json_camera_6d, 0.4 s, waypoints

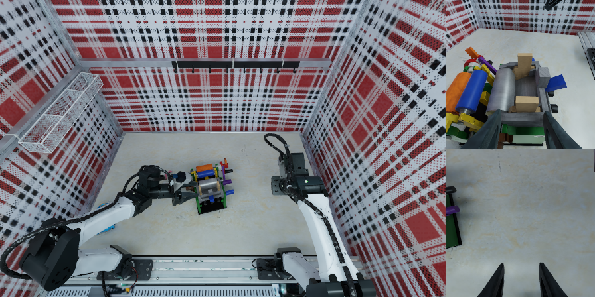R 223 146 761, -1 18 98, 100 -1 1, 38. L -118 168 792, 91 4 41, 25 76 -61, 46. Camera 879, 0 -65 -76
{"right": {"position": [0.223, 0.146, 0.761], "rotation": [-0.013, -0.984, 0.175, 1.000, -0.012, 0.009], "gripper": 0.038}, "left": {"position": [-0.118, 0.168, 0.792], "rotation": [0.336, -0.652, -0.680, 0.245, 0.757, -0.605], "gripper": 0.046}}

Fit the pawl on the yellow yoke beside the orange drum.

{"right": {"position": [0.223, 0.146, 0.761], "rotation": [-0.014, -0.984, 0.177, 1.000, -0.012, 0.010], "gripper": 0.039}, "left": {"position": [-0.156, 0.160, 0.777], "rotation": [0.374, -0.661, -0.650, 0.255, 0.747, -0.613], "gripper": 0.046}}
